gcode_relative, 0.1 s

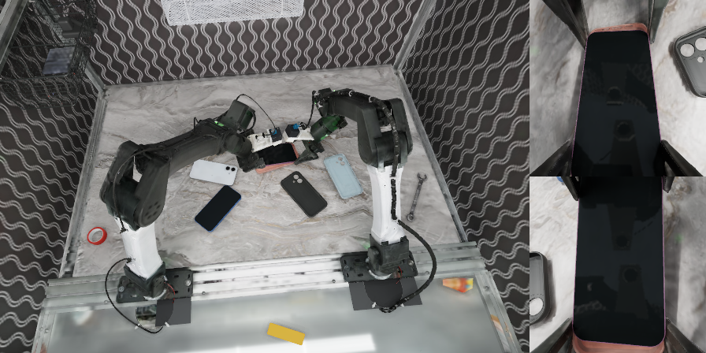R 381 -116 14, -20 72 -66, 97 26 -2, 75. L 351 -3 60, 21 -45 -87, -97 -20 -13, 71. Camera -127 4 848, 46 -2 -89, -8 -100 -2

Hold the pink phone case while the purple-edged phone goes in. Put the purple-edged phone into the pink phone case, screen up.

T1 G91 G1 X0.0 Y0.0 Z0.0 A0.0 B0.0 C0.0 S34.6
T2 G91 G1 X1.6 Y-0.2 Z-0.4 A-0.1 B0.4 C0.2 S68.4
